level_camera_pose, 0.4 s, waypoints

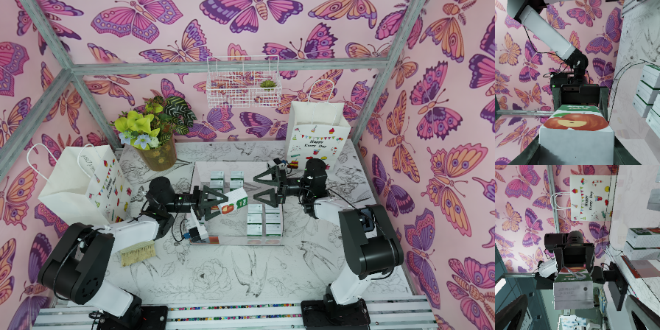R 25 681 451, -100 1 -4, 1 100 -3, 92. L -72 674 390, 100 -1 -3, 1 100 1, 50. Camera 919, -1 78 62, 100 1 0
R506670363400501496501600497092 L482668348600499497501600501050

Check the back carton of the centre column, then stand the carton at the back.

R506670362400501495501600497092 L481670347600501495499600498040
